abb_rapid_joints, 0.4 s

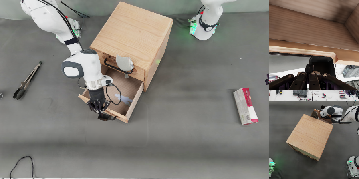R joints 39 27 -14 -110 -60 166 -86, 667 334 172, 65 1 -76, 12 99 11, 4. Camera 848 541 1043, -34 -2 -94, 3 100 -3
MoveAbsJ [39.2,26.7,-14.1,-110.2,-60.4,166.0,-85.7], vmax, fine, tool0;
g_MoveTo 3.8;

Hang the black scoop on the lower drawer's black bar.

MoveAbsJ [39.5,27.1,-14.5,-109.9,-61.1,166.3,-84.8], vmax, fine, tool0;
g_MoveTo 18.1;
